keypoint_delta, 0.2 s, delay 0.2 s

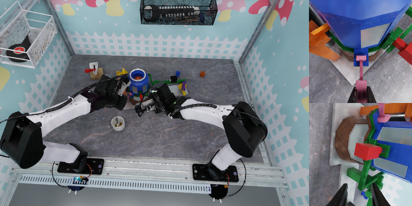R -4 718 509, -38 64 67, -27 -77 58, 32. L -141 721 504, 36 76 54, 83 0 -55, 12. Camera 845, 1 83 56, 100 -1 0

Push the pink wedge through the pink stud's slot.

R500500500502503498499496503 L501501502498498505505498500
